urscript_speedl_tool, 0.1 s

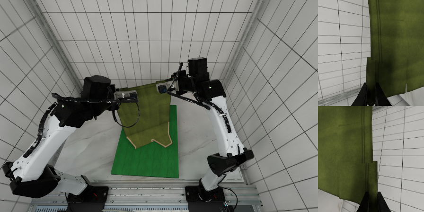R 42 445 511, -62 45 64, -16 -87 47, 11. L -184 443 445, 15 46 88, 6 88 -47, 11. Camera 886, 0 78 63, 100 0 0

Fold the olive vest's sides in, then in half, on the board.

speedl(in_tool([-0.019, 0.139, -0.010, -0.47, -0.26, -0.14]), a=5) # right
rq_move(255) # right
speedl(in_tool([-0.010, -0.164, 0.066, 0.42, 0.22, 0.29]), a=5) # left
rq_move(255) # left
